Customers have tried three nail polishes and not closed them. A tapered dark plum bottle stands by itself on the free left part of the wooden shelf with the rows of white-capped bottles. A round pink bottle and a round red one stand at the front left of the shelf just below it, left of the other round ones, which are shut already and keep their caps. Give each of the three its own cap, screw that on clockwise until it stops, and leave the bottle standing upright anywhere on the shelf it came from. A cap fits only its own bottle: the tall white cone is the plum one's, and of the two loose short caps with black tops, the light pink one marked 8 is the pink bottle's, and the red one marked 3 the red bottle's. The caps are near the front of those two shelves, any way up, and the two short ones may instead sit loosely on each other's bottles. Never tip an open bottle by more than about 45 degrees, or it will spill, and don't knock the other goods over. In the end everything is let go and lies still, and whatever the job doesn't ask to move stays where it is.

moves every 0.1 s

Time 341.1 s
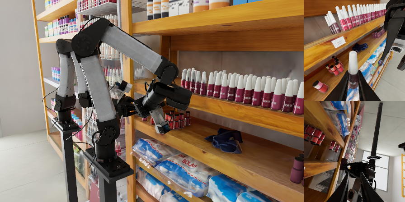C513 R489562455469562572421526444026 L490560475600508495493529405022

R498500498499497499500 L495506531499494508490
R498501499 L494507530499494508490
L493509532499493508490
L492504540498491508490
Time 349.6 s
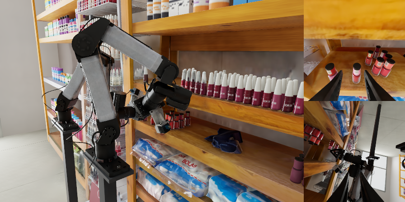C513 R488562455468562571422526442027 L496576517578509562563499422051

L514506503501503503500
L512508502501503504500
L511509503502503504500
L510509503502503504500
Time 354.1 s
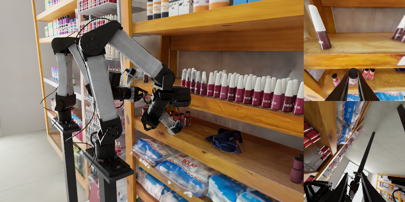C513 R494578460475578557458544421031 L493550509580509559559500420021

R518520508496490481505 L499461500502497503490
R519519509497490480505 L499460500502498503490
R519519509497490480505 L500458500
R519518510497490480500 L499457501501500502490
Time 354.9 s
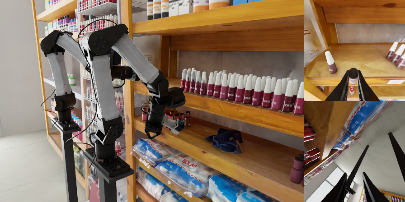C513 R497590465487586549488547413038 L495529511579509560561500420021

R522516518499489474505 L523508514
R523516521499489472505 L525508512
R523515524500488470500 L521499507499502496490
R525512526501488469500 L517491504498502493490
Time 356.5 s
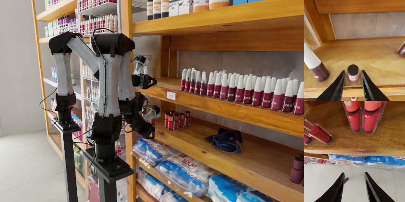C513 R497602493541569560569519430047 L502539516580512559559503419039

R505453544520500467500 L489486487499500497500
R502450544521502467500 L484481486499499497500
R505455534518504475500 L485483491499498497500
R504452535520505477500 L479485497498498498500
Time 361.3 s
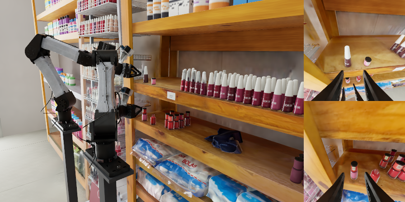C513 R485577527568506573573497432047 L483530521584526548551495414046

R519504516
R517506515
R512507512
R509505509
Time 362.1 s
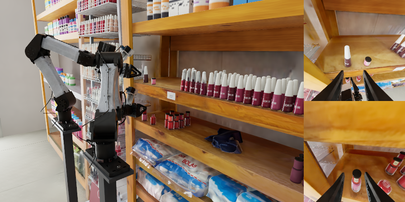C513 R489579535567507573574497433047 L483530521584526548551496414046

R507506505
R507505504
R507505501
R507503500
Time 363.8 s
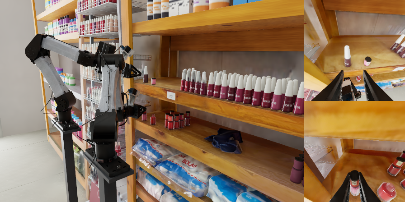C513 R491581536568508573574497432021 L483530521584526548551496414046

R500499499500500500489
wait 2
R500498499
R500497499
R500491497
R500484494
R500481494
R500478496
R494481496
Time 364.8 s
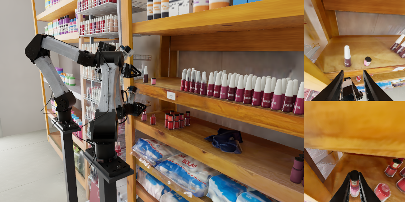C513 R491578535567508573574498432021 L483530521584526548551496414046

R488487494500499500490
R484491487
R481492482
R483491476498498501490
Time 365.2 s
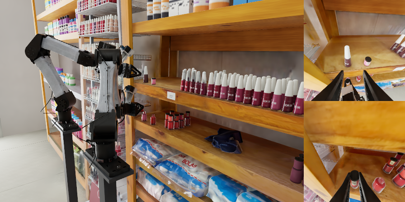C513 R487577531565510575576496435020 L483530521584526548551496414046

R488488473497496501490
R499488473493492502490
R506492477489487503490
R510496480486482505490
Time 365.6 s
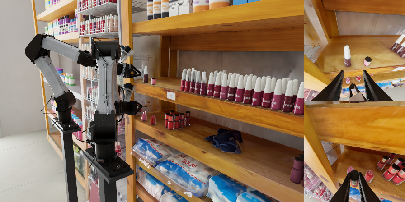C513 R487574522559516579581494441020 L483530521584526548551496414046

R513500481483480506490
R508500481482476506490 L500505500501499500500
R503500481482473506490 L500510501501498500500
R498497479483471506490 L501525500503495501500
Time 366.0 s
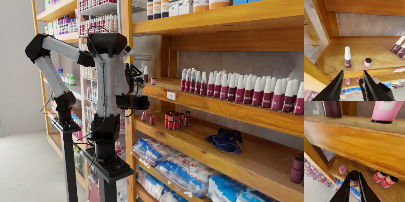C513 R496568515545528585589494455020 L484530521583524550552495415046

R494496479484471506490 L500541499505493501500
R488499482486474505490 L499546499505493502500
R485495484488475504490 L499544496505492500500
R486487485491475504490 L501536495505491497500
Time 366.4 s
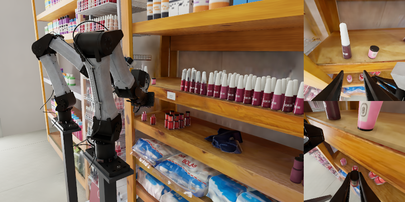C513 R497566508525539588597496474020 L485544520579525556558502418046

R490475484494476503490 L501538492505491496500
R490477488497481502490 L498529496503492496500
R485476487498480502490 L498526495503492494500
R484476483498479503490 L501525492502492492500
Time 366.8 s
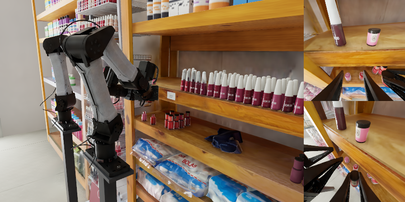C513 R498558504510542590599499489020 L487555517575521562563505422046

R486467479499478504490 L502536487503492494500
R487468484501482502490 L499530491502493496500
R481468483502481503490 L499526493502492494500
R478470480502480505490 L502525492501492491500
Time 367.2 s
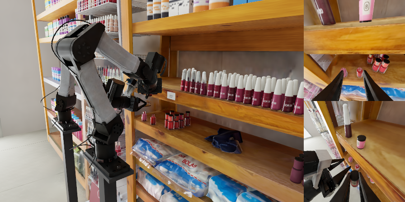C513 R498549499497540592600502503020 L489567514572517568567507427046

R479463477503480506490 L506533488502492492500
R482466482504483504490 L504524490501494493500
R478468484505483505490 L503516494500493491500
R477474484504484506490 L502512498500493491500
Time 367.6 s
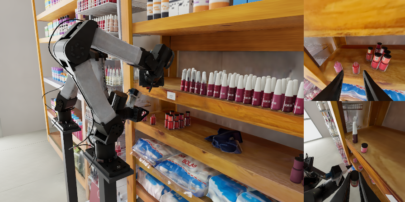C513 R496540494484536592599506515020 L492576511568511572572504431046

R481473484504486506490 L502518498501493494500
R483474487505488505490 L499520498502494497500
R483478489504489505490 L498515498502495498500
R484483491503491505490 L498512498502497499500
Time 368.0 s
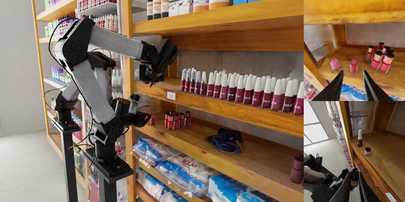C513 R494533491475532591597509523020 L494581510564507576576500435046

R487484492503492504490 L497510499502498500500
R489485493503493504490 L496511499502498501500
R490486493503493504490 L496511499502498502500
R490486494503494504490 L497512499502498503500
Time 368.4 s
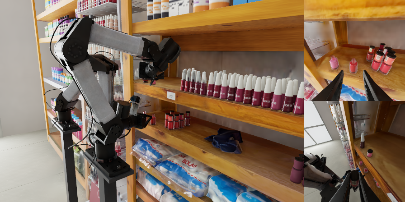C513 R493531489471529591596511527020 L495582510563505578578498438046

R490485494503494504490 L496512499502499503500
R491487495503495503490 L495511499502500504500
R492489496502496502490 L494510499502500504500
R492492497502496502490 L495508499502500504500
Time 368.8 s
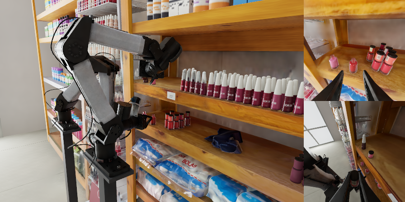C513 R492529489469528591595512529020 L495583510562505579579497438046

R493493498502497501490 L495508499502500504500
R493492498502497501490 L495509498502501504500
R494493498502497501490 L496508499502501504500
R494493498501497501490 L496506500502501503500
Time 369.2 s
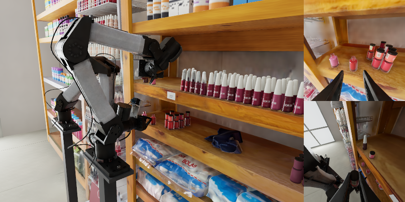C513 R491528488467527590594513531020 L495584510562505578579499438046

R496495499 L497503501
R498498499 L497502501
hold
hold
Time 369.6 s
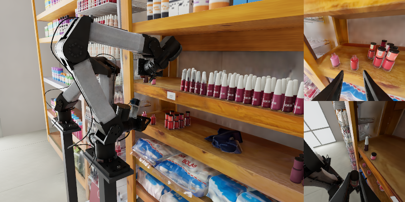C513 R490527488465526590594513533020 L494585510562505578578501438046

hold
hold
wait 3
L505501507500499500500
L510502515
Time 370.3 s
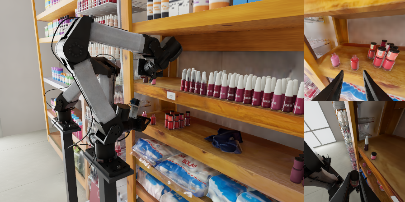C513 R490527488465526590594513533020 L494585510562505578578502438046

L515503519
L518501520
L518499515
L516498510
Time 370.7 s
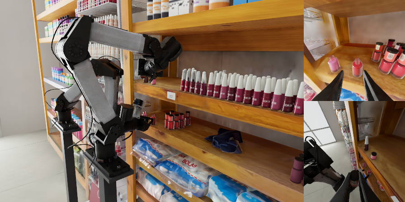C513 R490527488465526590594513533020 L497587516560506580580503440046

L515498508
L514500506
L513501505
L513502504
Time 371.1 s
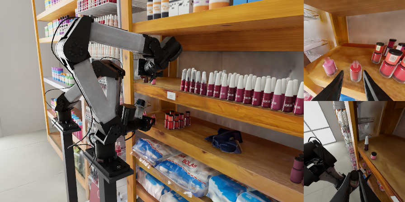C513 R490527488465526590594513533020 L499588518561506579579503439046

L511501503499502499500
L510500503
L508500504
L507500503
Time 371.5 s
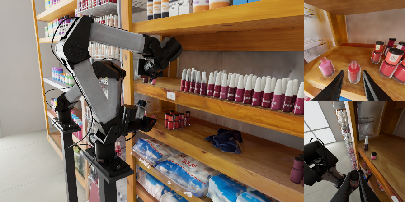C513 R490527488465526590594513533020 L501589518562506578578503438046

L506499503
L506498502
L506497502
L506497502
L506497502
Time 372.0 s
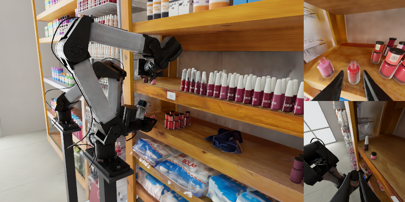C513 R490527488465526590594513533020 L501589519562506578578502438046

L504498502
L502499501
hold
hold
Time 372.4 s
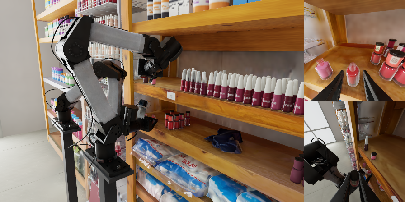C513 R490527488465526590594513533020 L502589519562506578578502437046

hold
R499501502 L501500501
R498502503 L501500501
R498504503500499500490 L502500502
R497506503 L502500503
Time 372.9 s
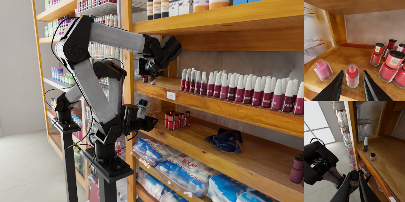C513 R491526489466525591594511532020 L503588519562506578578501438046

R496507502 L501501502
R496507502
R496508501498499502490 L500501500500500501469
R496508501498499503490 L500501500500500501469
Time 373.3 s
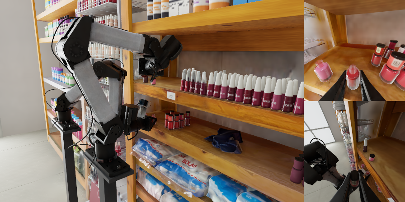C513 R491526489466525591594510533020 L503588520562506578578501438030

R495509500498499503490 L500501500500500501484
R495508500498499502490 L500501500500500501489
R496507500498499502490 L500501500500500501489
R497505500 L500501500501500501489
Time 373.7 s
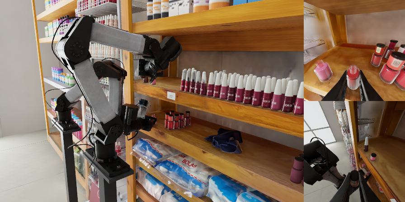C513 R491527489465525590594511533020 L503588520562506578578501438027

R498504499
R499504499
R499502499 L499497501
L498493501
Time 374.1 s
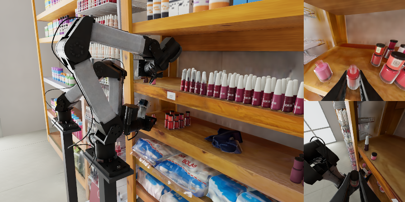C513 R490528489465526590593513533020 L503588520562506578578501438027

L495492495
L492490490
L484486478500501500490
L477483469499501499490
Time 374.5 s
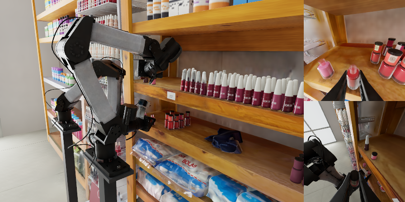C513 R490528489464526590593513533020 L501588517563507577577505436027

L481483475499500497490
L487476479497503495490
L491471482495506495490
L496461484494512495490
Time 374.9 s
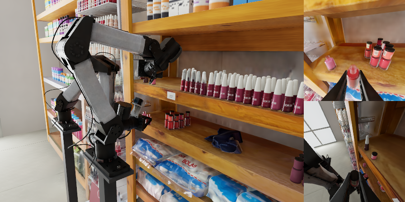C513 R490528489464526590593513533020 L496583509568508573573505432027

L504455480492519495490
L507456479491524496490
L506459479492526497490
L504463478492528498490
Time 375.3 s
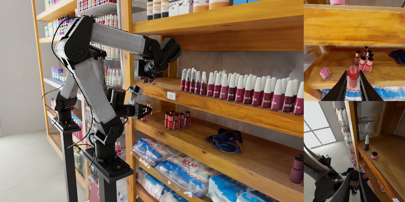C513 R490528489464526590593513533020 L497569503582511556556496417027

L502466478492528498490
L498467478493529499490
L496468475493529498490
L493469473493529498490
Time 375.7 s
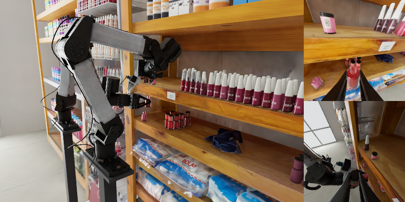C513 R490528489464526590593513533020 L496559499594513532533490406027

L492470470494530498490
L490471468494530498490
L490473468495528498490
L491480473496522498490
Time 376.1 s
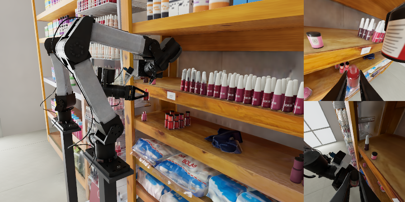C513 R490528489464526590593513533020 L494549492599512506508484402027

L491485476497519499490
L491486480497516499490
L491484483497513497490
L492481486497511496490
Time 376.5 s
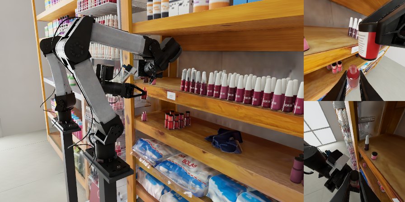C513 R490528489464526590593513533020 L492547487599514491494482402027

L493483488497509496490
L495484491497507496490
L495482492497506495490
L496480493497506495490
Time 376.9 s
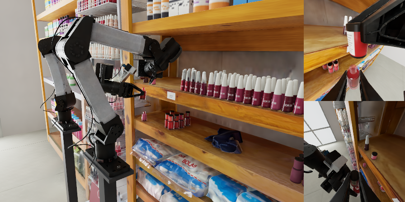C513 R490528489464526590593513533020 L490547484598515484487481403027

L496477493497506494490
L496477494496505493490
L497478495497504493490
L498479496497503493490
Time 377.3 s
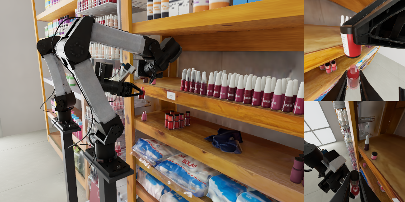C513 R490528489464526590593513533020 L490546483597515480483481403027

L499480498497501493490
L499480499497501493490
L499480499497500493490
L499479499497501493490
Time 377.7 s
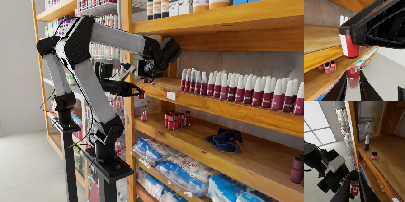C513 R490528489464526590593513533020 L489545482597515479482480404027

L500481500497500494490
L500485500498500495490
L501490500499500496490
L501493500
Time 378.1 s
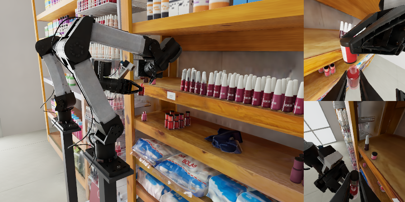C513 R490528489464526590593513533020 L489542482597510479481479404027

L501496500
L501498500
hold
hold
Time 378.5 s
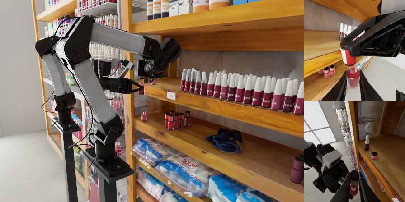C513 R490528489464526590593513533020 L489541482597509478481479404027

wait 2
R500502498501500501490
R500504496502500501490
R500505494503500501490
R498508494
R498509494
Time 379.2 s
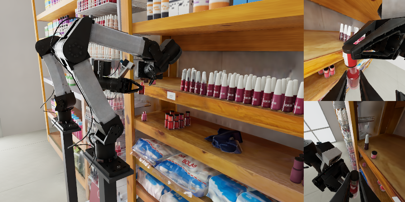C513 R490530488465525590594513533020 L489541482597509478481479404027

R497507496
R498504497
R498502498
R498501498
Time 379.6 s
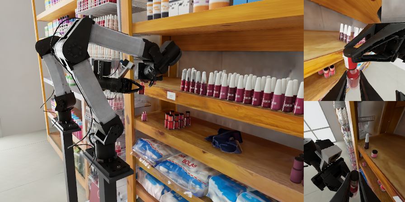C513 R490531488465525590594512533020 L489541482597509478481479404027

R498501498
R498502498
R498502498
R498501498
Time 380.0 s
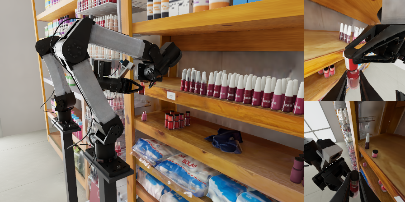C513 R490531488464524590593513534020 L489541482597509478481479404027

hold
hold
hold
hold
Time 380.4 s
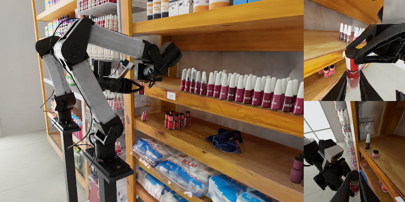C513 R489531487464523590593513534020 L489541482597509478481479404027

hold
R501504500499500501490
R502507499
R502508499498500502490
R501510499
R500511499498500502490
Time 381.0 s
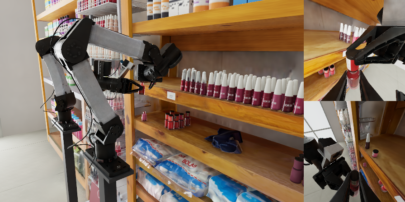C513 R489532487464523590593512534020 L489541482597509478481479404027

R500512499
R500510499
R501506500
R501505500 L500498500
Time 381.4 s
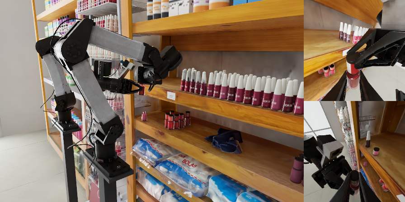C513 R489534486464523590593513534020 L489542482597510478481479404027

R501504500 L500497501
R501504500 L500497501
R501504500 L500498501
R501504500 L500497500
R501504500 L500498500
R501504500 L500498500
R500504500 L500497500
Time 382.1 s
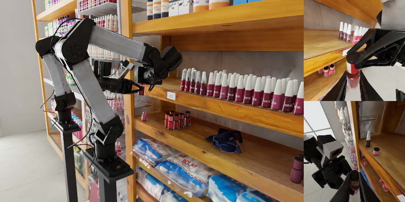C513 R489534486463523590593513535020 L489542482597510478481479404027

R500503500 L500497500
R500503500 L500497500
R500502500 L500497500
R500502500 L500497500
R500502500 L500497500
R501502500 L500497500
R501502500 L500497500
L500497500
L500497500
L500497500
L500497500
L500497500
L500497500
L500497500
L500497500
L500497500
R500500500500500499517 L500497500
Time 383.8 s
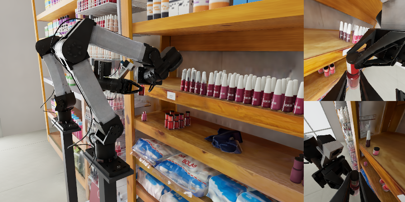C513 R489534486463523590593514534022 L489542482597510478481479404027

R500500500500500499517 L500497500
R500498500501500499512 L500497500
R498492501503499499500 L500506500
R498492501503499499500 L500506500
R498492501503499499500 L500506500
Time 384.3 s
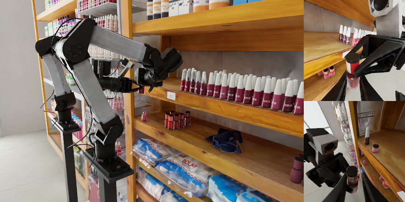C513 R490536486465526590593516532035 L489540482597507478480479404027

R500489497504499499500 L500505500
R502486493504499499500 L500506500
R504480487504498499500 L500505500
R506474482504498498500 L500505500
